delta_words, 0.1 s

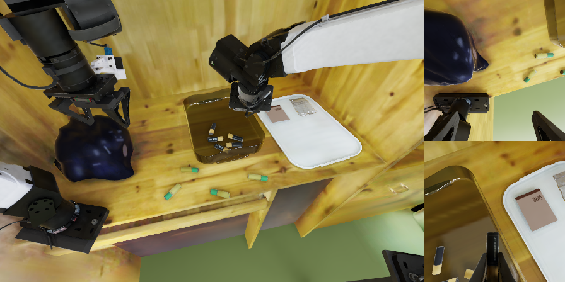R 86 334 427, 11 78 62, 98 3 -22, 14. L -241 238 280, 0 100 -1, 98 0 -17, 85. Camera 439, -6 75 66, 100 7 0

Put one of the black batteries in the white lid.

R right 34 up 6 near 10 tipaway 1 ccw 2 close 14 L right 0
